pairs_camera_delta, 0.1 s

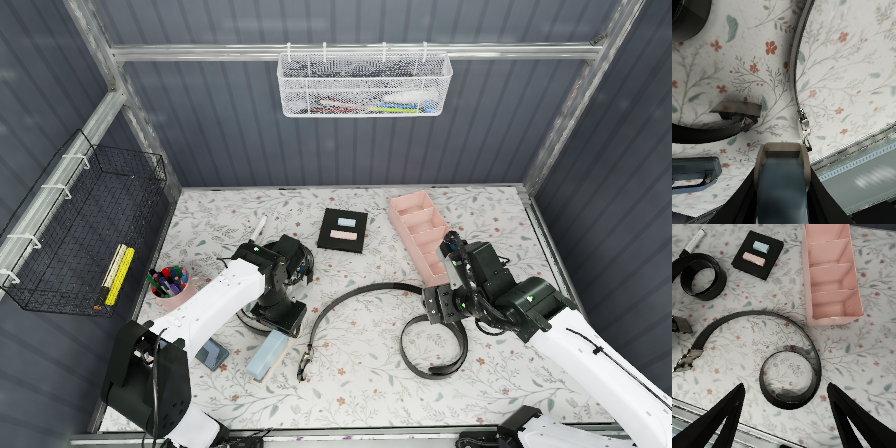R 222 149 770, -18 12 98, 96 -20 20, 87. L -106 232 828, 14 68 72, 87 26 -42, 40. Camera 898, -1 -62 -78

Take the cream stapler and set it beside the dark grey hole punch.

R: position x=+15 y=+6 z=-2 rotation rx=-0.9 ry=+3.2 rz=-1.2 grip=+1 | L: position x=-39 y=+36 z=-3 rotation rx=+2.8 ry=+0.3 rz=+14.4 grip=-40
